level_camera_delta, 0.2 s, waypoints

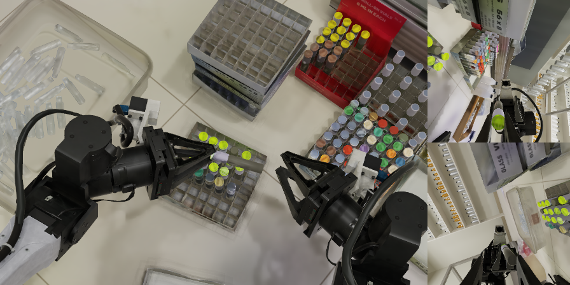R 106 752 231, -65 18 74, -10 94 -32, 35. L -12 758 253, 92 26 29, 18 -94 28, 13. Camera 970, 0 94 34, 100 0 0

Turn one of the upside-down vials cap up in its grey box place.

R517507497498505501501 L506499499524514514487
